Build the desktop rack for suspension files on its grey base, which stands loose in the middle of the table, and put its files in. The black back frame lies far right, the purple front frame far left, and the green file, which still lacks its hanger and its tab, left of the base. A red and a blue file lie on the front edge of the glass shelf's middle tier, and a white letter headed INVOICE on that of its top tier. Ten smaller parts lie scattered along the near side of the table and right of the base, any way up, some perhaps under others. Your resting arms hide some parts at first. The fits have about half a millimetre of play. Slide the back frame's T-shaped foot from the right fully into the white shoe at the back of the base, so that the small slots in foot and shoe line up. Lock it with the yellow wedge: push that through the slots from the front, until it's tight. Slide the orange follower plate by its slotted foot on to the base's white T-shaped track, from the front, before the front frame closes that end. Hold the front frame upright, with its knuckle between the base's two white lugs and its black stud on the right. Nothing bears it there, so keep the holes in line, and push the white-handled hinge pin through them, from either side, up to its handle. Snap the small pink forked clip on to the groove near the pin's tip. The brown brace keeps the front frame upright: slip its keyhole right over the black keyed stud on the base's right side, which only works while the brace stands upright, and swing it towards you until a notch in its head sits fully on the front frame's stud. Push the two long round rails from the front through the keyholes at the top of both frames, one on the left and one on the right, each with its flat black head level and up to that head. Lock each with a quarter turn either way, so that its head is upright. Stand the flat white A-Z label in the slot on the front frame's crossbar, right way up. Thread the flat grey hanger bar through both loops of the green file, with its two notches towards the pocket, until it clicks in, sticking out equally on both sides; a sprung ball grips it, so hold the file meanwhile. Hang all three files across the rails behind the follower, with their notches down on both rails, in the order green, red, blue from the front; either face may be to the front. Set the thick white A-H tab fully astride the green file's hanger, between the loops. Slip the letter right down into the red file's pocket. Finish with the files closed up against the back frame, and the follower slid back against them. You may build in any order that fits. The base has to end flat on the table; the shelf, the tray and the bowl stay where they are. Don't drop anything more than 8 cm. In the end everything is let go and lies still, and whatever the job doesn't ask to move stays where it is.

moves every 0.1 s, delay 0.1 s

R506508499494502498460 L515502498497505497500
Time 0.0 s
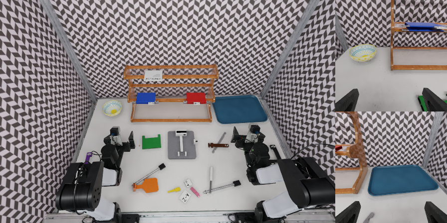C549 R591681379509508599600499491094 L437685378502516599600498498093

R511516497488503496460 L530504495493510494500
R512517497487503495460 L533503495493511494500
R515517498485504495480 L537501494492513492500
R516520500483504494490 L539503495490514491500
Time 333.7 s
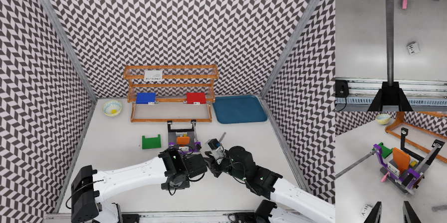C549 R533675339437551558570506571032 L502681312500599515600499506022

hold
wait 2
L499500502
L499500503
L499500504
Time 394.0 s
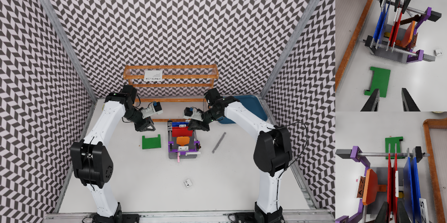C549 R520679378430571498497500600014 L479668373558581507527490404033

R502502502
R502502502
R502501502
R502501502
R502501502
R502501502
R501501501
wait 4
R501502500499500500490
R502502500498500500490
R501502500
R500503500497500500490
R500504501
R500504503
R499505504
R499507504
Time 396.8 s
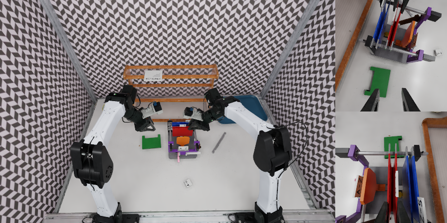C549 R520680379430571498498500600014 L479668373558581507527490404033

R499504498
R499501498
hold
hold
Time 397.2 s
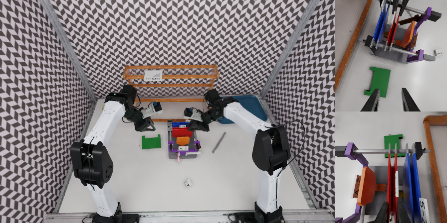C549 R520681379430571497498502600014 L479668373558581507527490404033

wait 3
R501501499499500499514 L504498504505496497500
R501501499500500499509 L507496507510493495500
R503496500500500500507 L509490510515490492500
R505492502 L511477514521488490500
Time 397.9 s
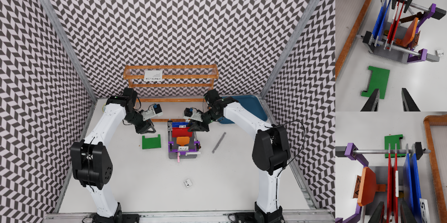C549 R520681379430571497498502600024 L479672372558581509530489405033

R507485502 L511468517524488488500
R508479502 L511467518524488487500
R509473503 L510471511520487485500
R508471502503499501500 L510475503518487483500
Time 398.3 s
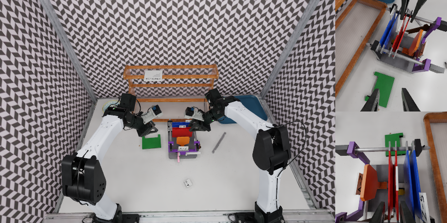C549 R522680379430572496499505600023 L481669372562573528540500408033

R503474504508499501500 L509478493515487481500
R499477505512499501500 L509476489514488480500
R495475510518499501500 L508479485511488480500
R494470516524501501500 L507483482509489480500
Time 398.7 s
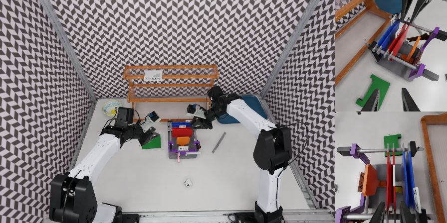C549 R524677380430571498500503600023 L482671366567563541552501414033

R491466520528502501500 L504492479503491483500
R488465521529502501500 L502499478499492485500
R488467521527502501500 L502500482497494488500
R487466522528504500500 L503495490499496491500
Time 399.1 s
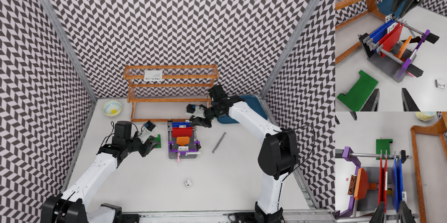C549 R522672383429570511500484599023 L483675357570555546560491420033

R486465522529505499500 L503488499503498494500
R483460523531506498500 L503484504505499495500
R481456525533507499500 L503485504506500496500
R480454527534508499500 L503485503506500497500
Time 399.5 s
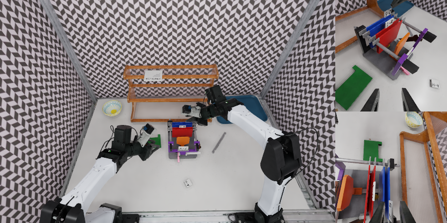C549 R517669387430567526501464593023 L483676354570555545561485423033

R480454528534509499500 L502486503506500497500
R479452530535510499500 L502488502505500497500
R479450530535510500500 L501492502504500498500
R479448531536510500500 L501497501
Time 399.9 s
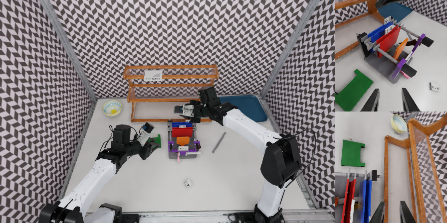C549 R509663392434560545504443582023 L483673355572551548561487422033

R478447532536510500500
R477448533536510500500
R476451534536510500500
R475453535536510500500
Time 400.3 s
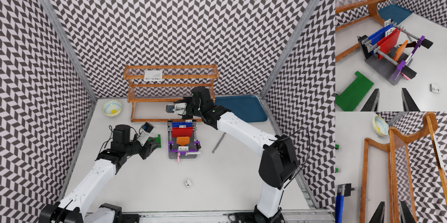C549 R502655398437546563506423563023 L483673355572550548561487422033

R476450534536511500500
R476445532537511501500
R477441530537511502500
R480443527537511503500
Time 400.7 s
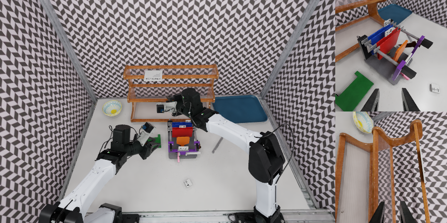C549 R493651405441530575506409541023 L484673355572550548561487422033

R484446524534510503500
R489451519529509503500
R493459515523508502500
R495465511518507501500
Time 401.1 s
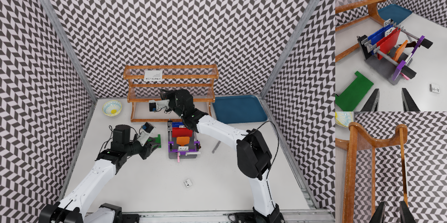C549 R486646412445512582505402518023 L484673355572550548561487422033

R496471508515507500500
R495476506513506500500
R495479505511506500500
R495480506510505500500
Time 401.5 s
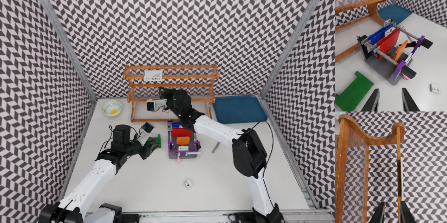C549 R485645414447508584502401510023 L484673355572550548561487422033

R496479506510505500500
R497478505510505501500
R498477503509505502500
R499476502508504503500
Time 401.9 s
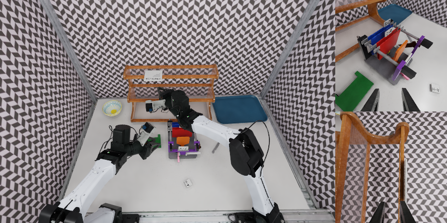C549 R484647415448508585498400508023 L484673355572550548561487422033

R499474502508504504500
R499473501508504505500
R499474502508504505500
R500478501507503504500
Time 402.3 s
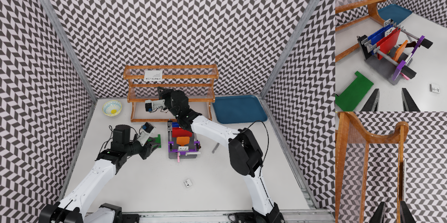C549 R483645415449505586498400505023 L484673355572550548561487422033

R501486501504502503500
R501494501
hold
hold
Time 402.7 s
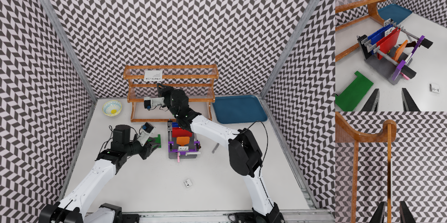C549 R483640416451499587501400500023 L483673355572550548561487422033

R499503500
R499502499
R499502499
R500501499
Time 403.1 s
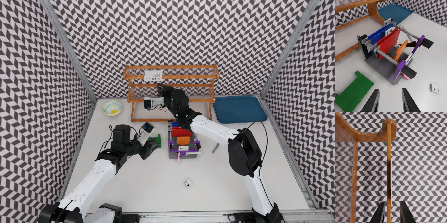C549 R483640416451499587502400500023 L483673355572550548561487422033

R500501499
R500502499
R500502499
R500501499
R501501508
R503501515500501500500
R504501516
R504504517
R505505517
R505503518
